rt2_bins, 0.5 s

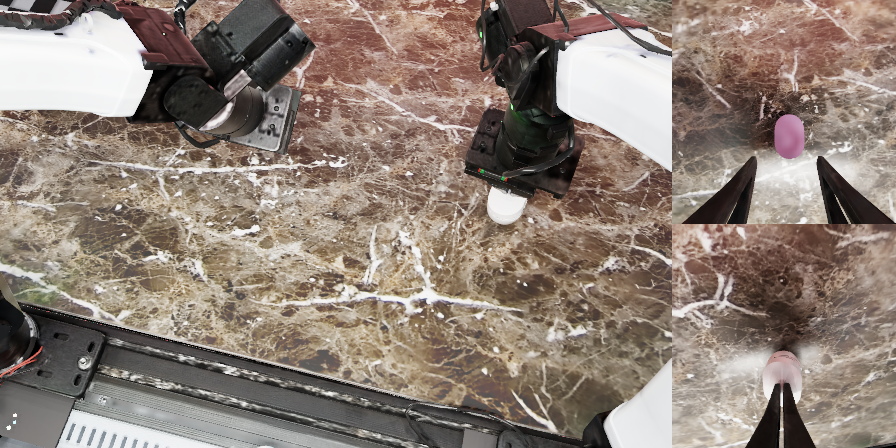R 288 -176 44, 10 -6 -99, -19 -98 4, 2. L 297 113 65, 49 -1 -87, -4 -100 -1, 62. Camera -94 -70 700, 40 10 -91, 23 -97 0

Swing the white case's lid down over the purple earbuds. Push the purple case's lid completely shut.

0 129 130 145 127 128 128 241 141 125 109 128 128 128 86
